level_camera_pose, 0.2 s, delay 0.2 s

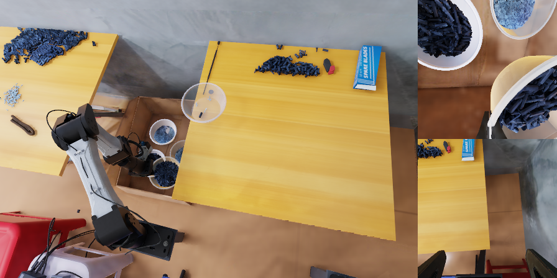R 406 410 111, 11 88 45, 97 1 -26, 92. L -383 1035 264, 24 97 -3, 97 -24 -6, 3. Camera 1221, -11 92 37, 99 12 0
R601603278511588545597501474092 L404759316524597497597476494003

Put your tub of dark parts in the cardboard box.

R601602278 L407774312526597496596474494000
